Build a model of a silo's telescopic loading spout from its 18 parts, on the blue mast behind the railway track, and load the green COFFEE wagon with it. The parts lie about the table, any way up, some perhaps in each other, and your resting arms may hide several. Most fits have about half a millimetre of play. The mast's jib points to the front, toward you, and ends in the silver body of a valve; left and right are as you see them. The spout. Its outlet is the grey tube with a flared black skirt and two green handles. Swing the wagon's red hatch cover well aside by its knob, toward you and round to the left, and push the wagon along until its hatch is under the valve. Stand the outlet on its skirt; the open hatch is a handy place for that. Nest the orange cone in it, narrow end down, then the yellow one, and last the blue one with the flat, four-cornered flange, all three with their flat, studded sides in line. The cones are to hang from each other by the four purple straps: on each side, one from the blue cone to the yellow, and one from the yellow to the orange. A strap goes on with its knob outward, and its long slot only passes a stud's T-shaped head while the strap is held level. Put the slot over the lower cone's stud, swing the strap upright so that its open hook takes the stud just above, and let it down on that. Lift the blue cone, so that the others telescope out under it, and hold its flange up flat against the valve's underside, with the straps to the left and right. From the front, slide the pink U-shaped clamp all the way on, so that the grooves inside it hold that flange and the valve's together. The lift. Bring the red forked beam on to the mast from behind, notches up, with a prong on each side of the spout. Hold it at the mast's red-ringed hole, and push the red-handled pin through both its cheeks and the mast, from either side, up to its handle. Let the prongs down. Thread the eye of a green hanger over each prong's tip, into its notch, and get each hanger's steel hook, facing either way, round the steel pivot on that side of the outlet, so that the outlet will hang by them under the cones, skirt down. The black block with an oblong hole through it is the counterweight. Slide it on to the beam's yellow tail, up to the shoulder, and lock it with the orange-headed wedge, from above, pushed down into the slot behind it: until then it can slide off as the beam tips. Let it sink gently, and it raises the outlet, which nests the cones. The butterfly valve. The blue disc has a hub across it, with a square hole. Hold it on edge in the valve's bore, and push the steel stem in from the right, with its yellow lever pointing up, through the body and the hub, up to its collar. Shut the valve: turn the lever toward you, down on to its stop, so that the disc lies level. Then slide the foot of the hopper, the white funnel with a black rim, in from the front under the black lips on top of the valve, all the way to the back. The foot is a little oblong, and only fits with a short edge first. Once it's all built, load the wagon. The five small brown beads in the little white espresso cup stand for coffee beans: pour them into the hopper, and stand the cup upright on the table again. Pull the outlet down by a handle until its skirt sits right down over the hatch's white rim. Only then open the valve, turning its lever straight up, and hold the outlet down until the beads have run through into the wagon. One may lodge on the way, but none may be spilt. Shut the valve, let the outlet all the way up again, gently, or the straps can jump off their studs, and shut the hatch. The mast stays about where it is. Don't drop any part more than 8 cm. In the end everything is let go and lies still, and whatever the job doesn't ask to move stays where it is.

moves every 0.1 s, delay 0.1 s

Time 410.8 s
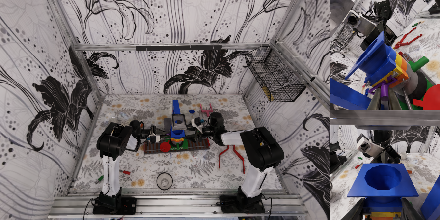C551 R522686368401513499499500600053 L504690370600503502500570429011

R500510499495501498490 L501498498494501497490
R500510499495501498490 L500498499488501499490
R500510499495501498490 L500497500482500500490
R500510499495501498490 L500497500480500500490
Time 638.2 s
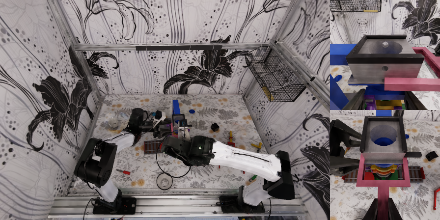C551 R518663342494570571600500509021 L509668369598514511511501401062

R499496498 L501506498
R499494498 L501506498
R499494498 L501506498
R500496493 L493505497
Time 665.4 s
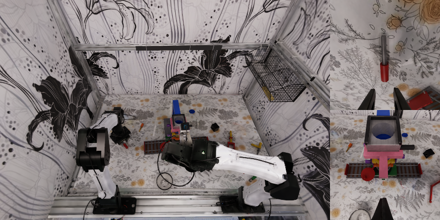C551 R519658336493570571600500509000 L437710365505600496573499568027

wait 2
L503502498502501507500
L506503496505502514500
L507504495509502520500
L509504493511502522500
L505504496515500523500
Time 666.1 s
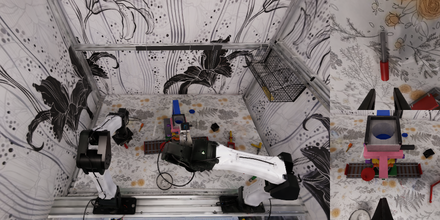C551 R519658336493570571600500509000 L440711364493600500576506565027

L501505498517498524500
L500504498519497523500
L501503499521496522500
L501501499523496520500
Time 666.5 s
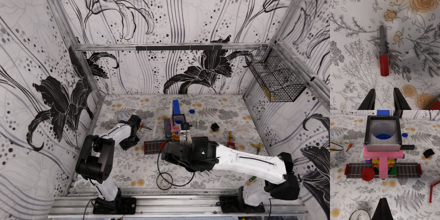C551 R519658336493570571600500509000 L443712361472595513576514563027

L501499499525496519500
L500498499527496518505
L499497500527497516505
L497496502522496511500
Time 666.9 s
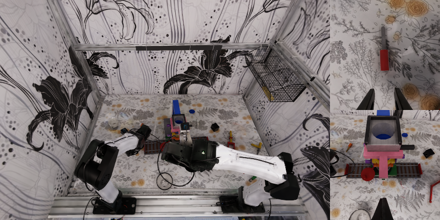C551 R519658336493570571600500509000 L445713358455584531574515565030

L497495502524497509500
L499495502526498509500
L496499500526499509500
L495500504525499508500
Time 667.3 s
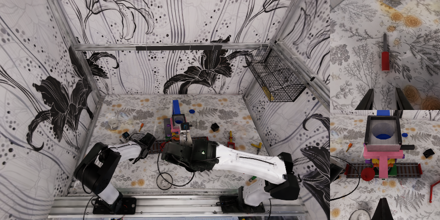C551 R519658336493570571600500509000 L446714357448572546573510567032

L492500507522498505500
L494498507517498504500
L497498505511499502500
L498500503507499502500
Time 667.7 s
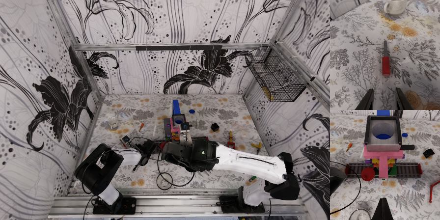C551 R519658336493570571600500509000 L444714358445561557573502568032

L497502499504499502500
L496504497502499503500
L495504495501499503500
L496504496
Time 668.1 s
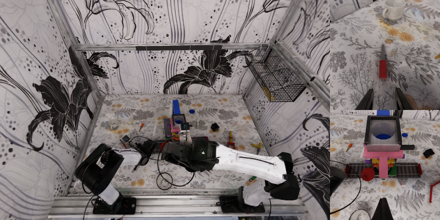C551 R519658336493570571600500509000 L444713359444558559573499569032

L498502497
hold
hold
hold
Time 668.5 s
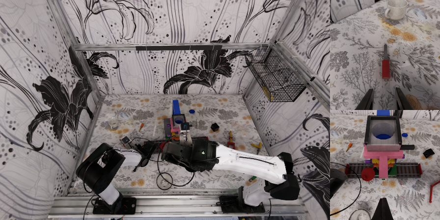C551 R519658336493570571600500509000 L444714358443557559572500569032

hold
L496506505
L493510509
L492511512
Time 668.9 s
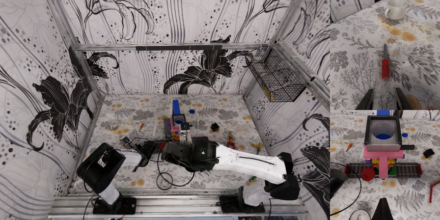C551 R519658336493570571600500509000 L443714358443557560572500569032

L492509513500501499500
L498505511
L500504510501503498500
L500505509500503498500
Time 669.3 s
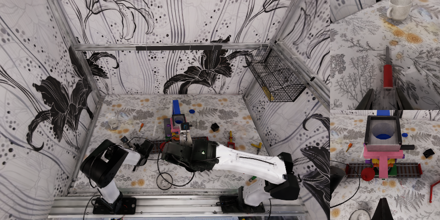C551 R519658336493570571600500509000 L440717361442556559572500570032

L497507509
L497508509
L498508509499502498500
L500506508499502497500
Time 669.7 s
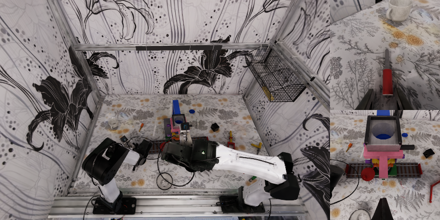C551 R519658336493570571600500509000 L439718362441554560572500570032

L502505506498502497500
L503503505498502497500
L503503504498502497500
L503503504498502497500
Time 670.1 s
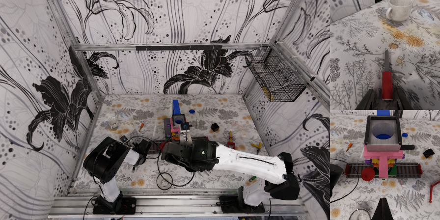C551 R519658336493570571600500509000 L438719363441554560572500570032

L503503504498502497500
L503502503499502497500
L503501503
L502500502
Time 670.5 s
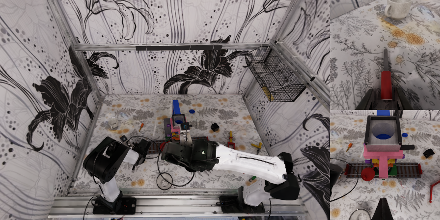C551 R519658336493570571600500509000 L438720364443556560573500569032

L501499502
hold
hold
hold
